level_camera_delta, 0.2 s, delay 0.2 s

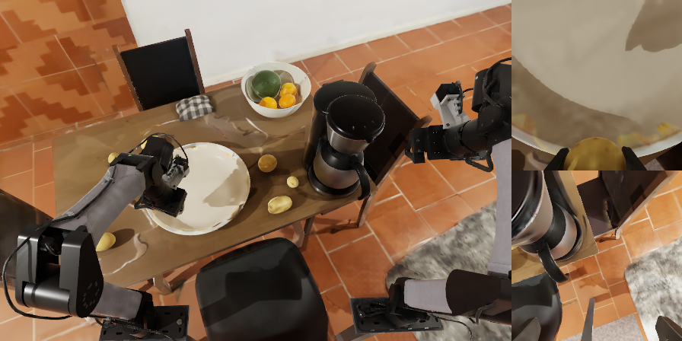R 368 538 415, -2 87 48, 100 0 4, 92. L -235 758 392, 6 99 15, 94 -1 -33, 42. Camera 848, -1 83 56, 100 1 0

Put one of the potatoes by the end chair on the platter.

R500500500 L525565503496490502458
